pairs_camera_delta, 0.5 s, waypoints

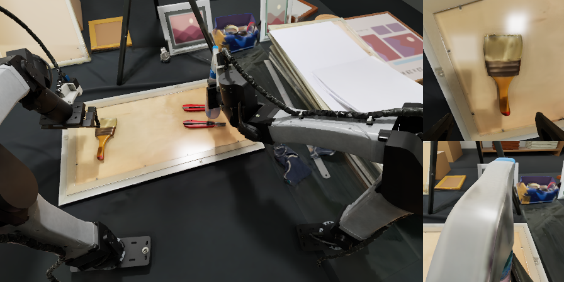R 13 -181 585, -30 -67 68, 95 -24 18, 37. L -398 -47 587, -6 30 95, 100 -4 7, 93. Camera 635, 5 -48 -88

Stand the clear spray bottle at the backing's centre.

R: position x=-94 y=+25 z=+4 rotation rx=-0.9 ry=-5.3 rz=-12.6 grip=-37 | L: position x=+0 y=+0 z=+0 grip=+1
